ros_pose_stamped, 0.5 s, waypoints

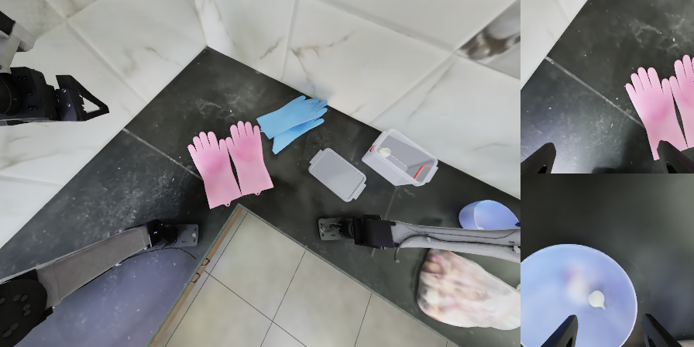R -26 -825 112, 15 -24 -96, -78 -62 3, 59. L 272 357 318, 47 0 -88, 3 -100 2, 92. Camera 55 5 566, 28 -3 -96, -4 -100 2
right_pose: {position: {x: -0.0260, y: -0.8252, z: 0.1121}, orientation: {x: 0.893, y: -0.428, z: 0.122, w: 0.075}}
right_gripper: {position: 0.0590}
left_pose: {position: {x: 0.2718, y: 0.3569, z: 0.3176}, orientation: {x: 0.969, y: 0.018, z: 0.245, w: 0.005}}
left_gripper: {position: 0.0919}

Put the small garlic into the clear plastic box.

right_pose: {position: {x: -0.0201, y: -0.8210, z: 0.1160}, orientation: {x: 0.897, y: -0.416, z: 0.135, w: 0.060}}
right_gripper: {position: 0.0596}
left_pose: {position: {x: 0.2717, y: 0.3568, z: 0.3177}, orientation: {x: 0.969, y: 0.018, z: 0.245, w: 0.005}}
left_gripper: {position: 0.0920}
